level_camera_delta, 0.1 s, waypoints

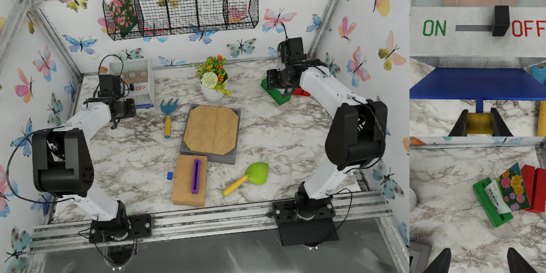R 256 675 632, 2 80 60, 100 -4 2, 65. L -319 739 558, -8 81 58, 99 0 13, 26. Camera 860, -2 86 51, 100 3 0

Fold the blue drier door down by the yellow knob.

R500500500501500501501 L504540477496499500495
